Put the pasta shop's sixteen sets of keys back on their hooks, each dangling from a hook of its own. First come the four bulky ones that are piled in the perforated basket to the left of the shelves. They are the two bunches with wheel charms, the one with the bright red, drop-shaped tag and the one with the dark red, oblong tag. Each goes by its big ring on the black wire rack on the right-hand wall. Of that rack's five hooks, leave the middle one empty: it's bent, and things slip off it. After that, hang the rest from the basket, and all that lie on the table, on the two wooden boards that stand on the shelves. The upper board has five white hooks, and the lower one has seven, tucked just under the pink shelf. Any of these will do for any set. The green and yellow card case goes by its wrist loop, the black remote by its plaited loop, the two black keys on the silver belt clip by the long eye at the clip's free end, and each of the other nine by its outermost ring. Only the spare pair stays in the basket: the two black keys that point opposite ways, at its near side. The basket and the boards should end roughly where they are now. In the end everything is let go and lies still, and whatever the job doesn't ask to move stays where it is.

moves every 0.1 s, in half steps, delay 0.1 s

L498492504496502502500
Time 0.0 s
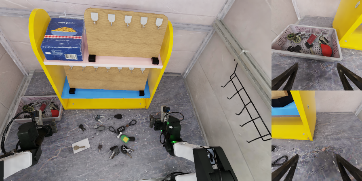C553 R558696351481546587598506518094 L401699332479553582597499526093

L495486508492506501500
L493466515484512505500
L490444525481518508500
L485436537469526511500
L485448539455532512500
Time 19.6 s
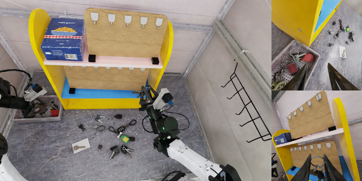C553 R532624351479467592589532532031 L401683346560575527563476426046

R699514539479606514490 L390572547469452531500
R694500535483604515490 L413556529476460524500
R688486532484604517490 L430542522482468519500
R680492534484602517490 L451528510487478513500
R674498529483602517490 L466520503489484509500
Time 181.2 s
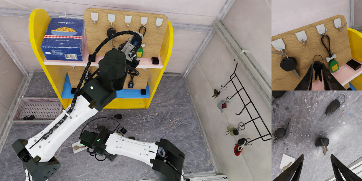C553 R493700300512597520575505434068 L503588371520495598592534483021

R530488482495502484500 L469368461536504473500
R527488484495500486500 L467366459536504473500
R525490486497500486500 L467368459536502473500
R523494488497500488500 L467368459534502473500
R519496492497500490500 L467376461532502475500
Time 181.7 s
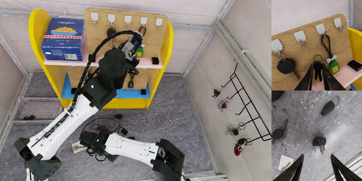C553 R495699298515597519575501433068 L503584371521491597593533483021

R514498495499500492500 L471396467528500478500
R508500499 L476426476521500484500
R504502500 L483452483515500489500
L489470489509500493500
L496488496
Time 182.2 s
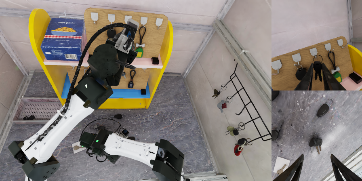C553 R497699298519597518574498433068 L499571367520477595596526487021

L502504502
L504510504
L506512505
L506512505
L504512504
L504512504
L504510504
L504510504
L504510504
R503516508 L503512514
R505532514 L502516524
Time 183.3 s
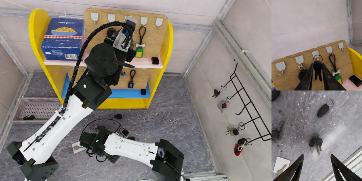C553 R496699298518597518575498433068 L499570366520476595596525487021

R510552519500502500500 L504518528
R516566519500502498500 L506520529
R516562521 L512522523
R512550521 L513518515
R507534515 L511512511
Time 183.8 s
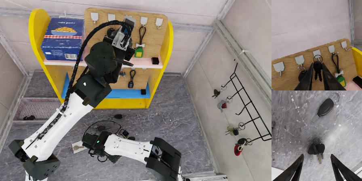C553 R498708300519596519573499432068 L498571369519476595596526487021

R505526508 L509510511
R508518505 L509510511
R512514503 L509512511
R514510503 L507514509
R514510503 L505512506
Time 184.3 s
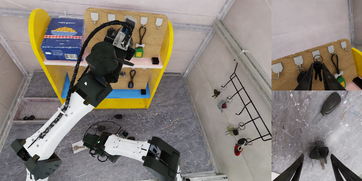C553 R497711301517597520574501432068 L499571370519476595596526487021

R514508501 L502506504
R516508501 L500500502
R514508501
R510504503 L498496498
L498496498
